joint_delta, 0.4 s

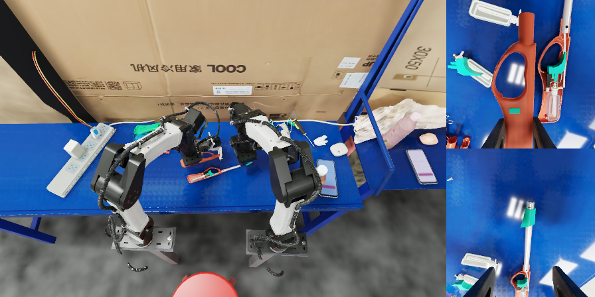R joints 22 102 72 -59 -5 90, 295 -99 68, -1 8 -100, -93 -37 -2, 57. L joints -26 97 65 -51 6 42, 281 72 68, 7 -15 -99, -93 -36 -1, 28. Camera -155 -32 951, 48 0 -88, 3 -100 2

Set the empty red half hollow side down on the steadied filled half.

R500511488508537506501 L495506489513499492496
